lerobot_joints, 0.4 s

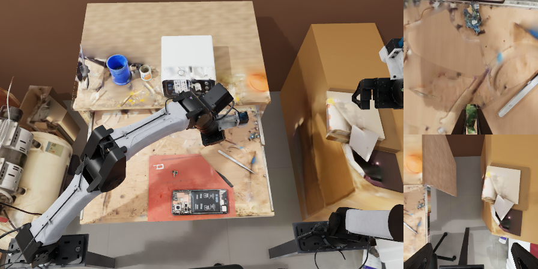R joints -13 78 98 -84 -5 -11, 277 -448 298, 44 -1 -90, -2 -100 0, 95. L joints -55 150 137 -56 10 27, 317 -98 28, 6 -39 -92, -99 -11 -2, 14. Camera -88 9 885, 44 -5 -90, -6 -100 3
{"right_j1.pos": -13.4, "right_j2.pos": 78.0, "right_j3.pos": 97.9, "right_j4.pos": -84.2, "right_j5.pos": -5.3, "right_j6.pos": -11.0, "right_grip.pos": 100, "left_j1.pos": -54.7, "left_j2.pos": 150.3, "left_j3.pos": 137.0, "left_j4.pos": -55.5, "left_j5.pos": 10.3, "left_j6.pos": 27.4, "left_grip.pos": 15}

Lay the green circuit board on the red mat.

{"right_j1.pos": -13.4, "right_j2.pos": 78.0, "right_j3.pos": 97.9, "right_j4.pos": -84.2, "right_j5.pos": -5.3, "right_j6.pos": -11.0, "right_grip.pos": 100, "left_j1.pos": -54.7, "left_j2.pos": 149.6, "left_j3.pos": 139.0, "left_j4.pos": -56.6, "left_j5.pos": 10.2, "left_j6.pos": 26.9, "left_grip.pos": 0}
